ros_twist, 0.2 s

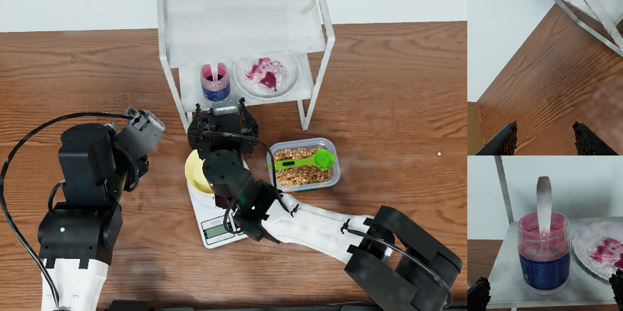R 390 83 237, 99 11 -10, 11 -99 0, 74. L 319 253 281, 81 8 -58, -41 -64 -65, 35. Camera 33 40 911, 36 3 -93, -1 -100 -3

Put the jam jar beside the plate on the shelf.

right_twist: {linear: {x: -0.022, y: -0.022, z: 0.080}, angular: {x: 0.02, y: -0.02, z: 0.00}}
right_gripper: {position: 0.075}
left_twist: {linear: {x: 0.000, y: 0.000, z: 0.000}, angular: {x: 0.00, y: 0.00, z: 0.00}}
left_gripper: {position: 0.036}
